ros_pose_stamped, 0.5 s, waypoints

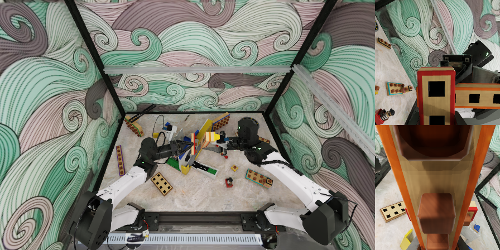R 251 -19 312, 11 97 -23, 91 0 41, 31. L 258 46 296, 25 -97 6, -41 -5 91, 31. Camera -116 52 876, 65 1 -76, 0 -100 -1
right_pose: {position: {x: 0.2505, y: -0.0189, z: 0.3115}, orientation: {x: -0.457, y: -0.636, z: -0.541, w: 0.305}}
right_gripper: {position: 0.0311}
left_pose: {position: {x: 0.2577, y: 0.0459, z: 0.2955}, orientation: {x: 0.683, y: -0.059, z: 0.240, w: 0.688}}
left_gripper: {position: 0.0308}

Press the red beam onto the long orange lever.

right_pose: {position: {x: 0.2484, y: -0.0161, z: 0.3301}, orientation: {x: -0.432, y: -0.636, z: -0.564, w: 0.301}}
right_gripper: {position: 0.0000}
left_pose: {position: {x: 0.2570, y: 0.0482, z: 0.3062}, orientation: {x: 0.674, y: -0.070, z: 0.257, w: 0.689}}
left_gripper: {position: 0.0000}
